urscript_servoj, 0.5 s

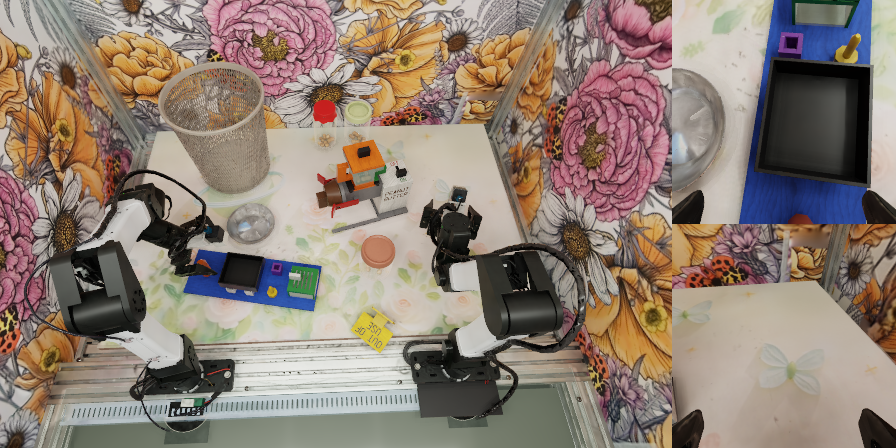R joints 3 88 19 51 18 3, 374 -342 104, 91 -28 -29, -28 -96 4, 95. L joints 12 95 63 -67 36 110, 266 259 98, 1 -60 -80, -99 8 -7, 95. Camera -155 -19 937, 51 -2 -86, -4 -100 0
servoj([0.0496, 1.5368, 0.3231, 0.8885, 0.3179, 0.0573]) # right
rq_move(0) # right
servoj([0.2025, 1.6585, 1.1034, -1.1616, 0.6274, 1.9192]) # left
rq_move(0) # left

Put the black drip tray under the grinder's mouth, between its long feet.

servoj([0.1754, 1.7356, 1.1202, -1.2752, 0.6742, 2.0453]) # left
